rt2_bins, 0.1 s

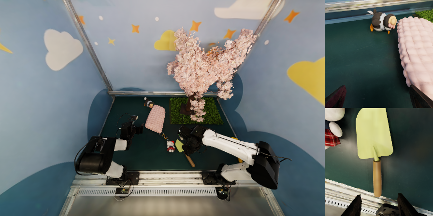R 147 -128 90, -6 -2 -100, 48 -88 -1, 54. L 371 263 71, 88 -17 -45, -21 -98 -3, 93. Camera -57 67 799, 64 -1 -77, 0 -100 1

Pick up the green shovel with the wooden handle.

0 130 131 120 128 128 128 132 128 128 128 128 128 128 0
